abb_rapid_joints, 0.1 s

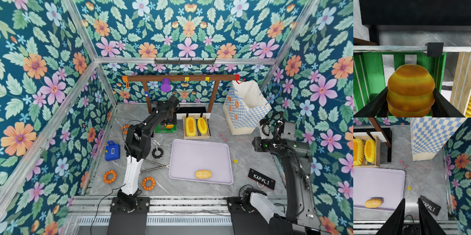R joints -13 56 69 -69 -9 -10, 232 -334 257, 56 1 -83, 0 -100 -1, 28. L joints -25 125 115 -60 -7 -27, 463 118 112, 32 1 -95, 4 -100 0, 61. Camera -127 72 901, 63 -1 -78, 0 -100 1
T_ROB_R: MoveAbsJ [-13.3,55.5,69.3,-69.2,-8.7,-9.9], vmax, fine, tool0;
T_ROB_R: g_MoveTo 27.6;
T_ROB_L: MoveAbsJ [-24.9,125.5,114.9,-60.5,-6.7,-26.7], vmax, fine, tool0;
T_ROB_L: g_MoveTo 60.7;

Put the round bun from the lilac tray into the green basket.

T_ROB_R: g_MoveTo 27.7;
T_ROB_L: MoveAbsJ [-25.0,125.5,115.4,-60.9,-6.7,-26.8], vmax, fine, tool0;
T_ROB_L: g_MoveTo 75.5;
